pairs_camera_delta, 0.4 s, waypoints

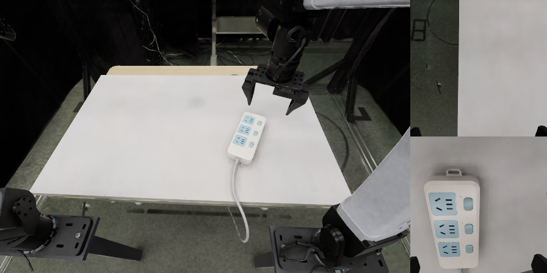R 163 -80 478, 3 60 80, 91 31 -27, 94. L -389 -179 325, 6 14 99, 100 1 -6, 95. Camera 461, -2 -59 -81

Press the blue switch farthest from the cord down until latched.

R: position x=+0 y=-5 z=-5 rotation rx=+0.7 ry=+0.1 rz=-0.1 grip=+1
